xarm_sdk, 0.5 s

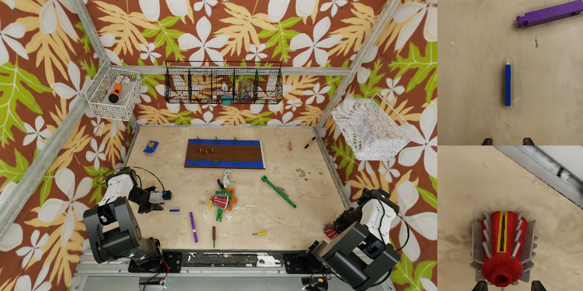R 113 -432 77, 0 0 -100, -54 84 0, 32. L 201 308 71, 2 -49 -87, -100 -4 -1, 23. Camera -109 64 874, 63 0 -78, 0 -100 1
right.set_servo_cartesian([113.3, -432.0, 77.0, -179.9, 0.2, -147.1])
right.set_gripper_position(296)
left.set_servo_cartesian([201.1, 307.6, 70.6, -179.6, -29.6, -88.0])
left.set_gripper_position(214)

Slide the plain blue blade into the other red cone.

right.set_servo_cartesian([117.2, -436.7, 60.0, -179.5, 0.2, -147.4])
right.set_gripper_position(297)
left.set_servo_cartesian([201.0, 307.5, 70.5, -179.7, -29.6, -88.0])
left.set_gripper_position(222)
